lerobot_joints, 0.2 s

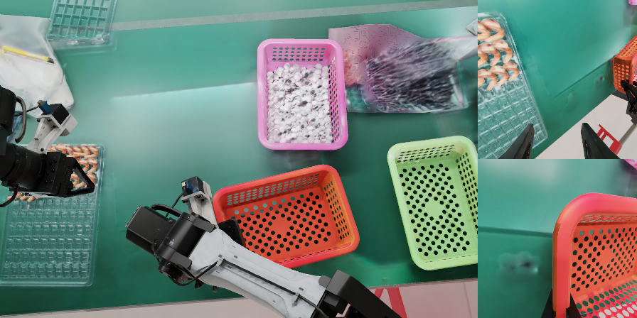R joints 60 123 95 -66 25 42, 260 -8 60, 33 -26 -91, 24 -91 35, 9. L joints 4 106 82 -69 32 14, 335 243 117, 0 -53 -85, -17 -84 52, 50. Camera 52 -31 1037, 34 1 -94, 2 -100 0
{"right_j1.pos": 59.8, "right_j2.pos": 122.7, "right_j3.pos": 94.8, "right_j4.pos": -65.9, "right_j5.pos": 24.8, "right_j6.pos": 42.4, "right_grip.pos": 9, "left_j1.pos": 3.7, "left_j2.pos": 105.6, "left_j3.pos": 81.7, "left_j4.pos": -68.7, "left_j5.pos": 31.9, "left_j6.pos": 14.4, "left_grip.pos": 53}

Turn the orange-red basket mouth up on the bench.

{"right_j1.pos": 59.7, "right_j2.pos": 124.5, "right_j3.pos": 93.5, "right_j4.pos": -69.4, "right_j5.pos": 26.6, "right_j6.pos": 43.6, "right_grip.pos": 2, "left_j1.pos": 3.7, "left_j2.pos": 105.6, "left_j3.pos": 81.7, "left_j4.pos": -68.7, "left_j5.pos": 31.9, "left_j6.pos": 14.4, "left_grip.pos": 53}
